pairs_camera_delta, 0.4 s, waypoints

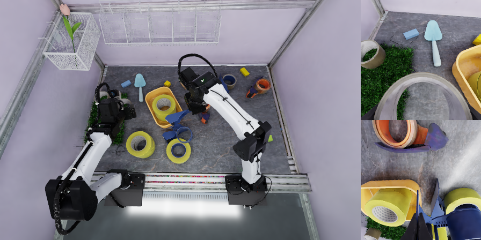R 56 -53 748, -10 29 95, 36 90 -24, 3. L -288 -66 800, -5 -45 89, 99 -11 0, 87. Camera 851, -3 -38 -93

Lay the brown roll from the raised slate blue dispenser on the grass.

R: position x=+0 y=+0 z=+0 grip=-3 | L: position x=-47 y=-15 z=+32 rotation rx=+0.0 ry=-3.9 rz=-9.0 grip=-40
